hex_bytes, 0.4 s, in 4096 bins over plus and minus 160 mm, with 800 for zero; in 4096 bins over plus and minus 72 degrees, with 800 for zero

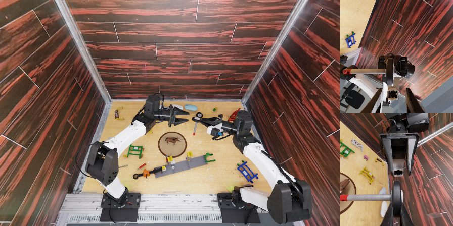R 170 601 425, -91 10 39, 13 -85 52, 12. L 83 588 441, 99 14 2, 11 -85 51, 30. Camera 911, 0 78 62, 100 0 0

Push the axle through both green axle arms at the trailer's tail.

800800800800800800FFF8018028088018007FBADF
